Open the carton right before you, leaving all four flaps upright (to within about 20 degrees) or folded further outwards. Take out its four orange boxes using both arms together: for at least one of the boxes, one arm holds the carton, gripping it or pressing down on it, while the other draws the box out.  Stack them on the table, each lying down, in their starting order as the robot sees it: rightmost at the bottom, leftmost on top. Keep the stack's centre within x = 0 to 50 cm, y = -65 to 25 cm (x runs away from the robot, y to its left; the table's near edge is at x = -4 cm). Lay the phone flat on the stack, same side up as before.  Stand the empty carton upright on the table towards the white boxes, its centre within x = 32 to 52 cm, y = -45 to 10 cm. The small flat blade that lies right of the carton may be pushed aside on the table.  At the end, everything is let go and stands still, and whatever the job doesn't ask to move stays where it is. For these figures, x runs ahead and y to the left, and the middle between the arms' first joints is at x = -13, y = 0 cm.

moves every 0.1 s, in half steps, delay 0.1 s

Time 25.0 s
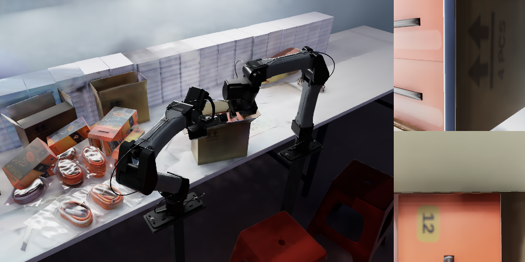C535 R536680522483589543595504530056 L498674494520571567522564426002

R479492496500500509509 L498506499
R479492496500500509509 L498506499
R479492496500500509509 L498506499
R479492496500500509509 L498506499
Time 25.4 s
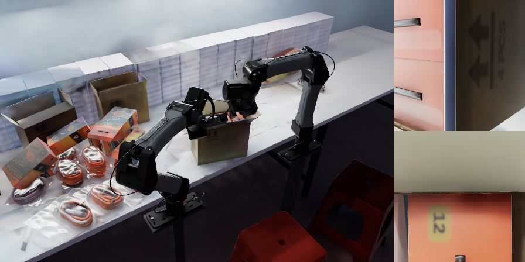C535 R536680522483589543595504530057 L498674494520571568522564426001

R479492496500500509509 L499506497
R478498500499486506509 L499506497
R475502505498472504509 L498506499
R472508510498460499509 L501506498
R477516510499452493509 L501508498
R479522510500446487509 L501508498496504503499
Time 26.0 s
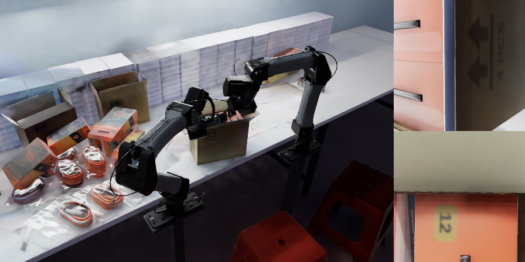C535 R533680524476589540592508538061 L498674494519571568524564427001

R492526507498444481500 L504508497495506504499
R495530506497444480500 L504506497498506504499
R494536503498442478500 L504508497498506504499
R503548499498456474492 L504506497498504504499
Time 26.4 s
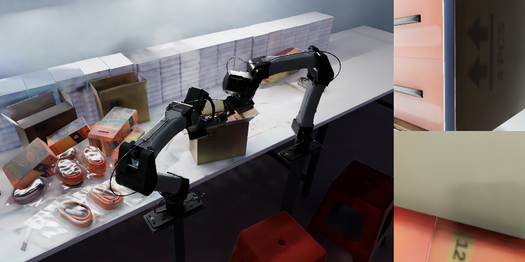C535 R531680527469589533581507558067 L498674494519571568524564427001

R513562493499468468492 L504508497496504503499
R514570489499478468487 L504506497496504503499
R515576488499480468490 L503506499496504503499
R516578490499482468493 L503506499496504503499
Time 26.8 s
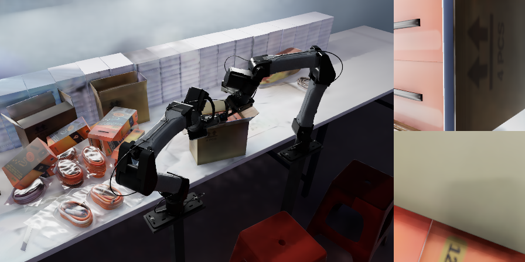C535 R532680528468590530576505564056 L497674494519571568524564427001

R500500500500500500500 L500500500500500500499
R500500500500500500500
R495498493
R495498493
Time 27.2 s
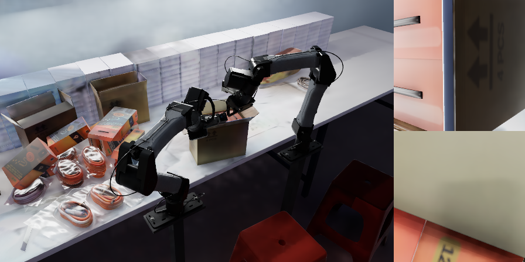C535 R533680528469590531576504565052 L497674494519571568524564427001

R498498486499514502488 L500502500
R503496481497528505488 L499506497497500501499
R503498477496538507495 L499506497
R500498470493540510500 L501506498
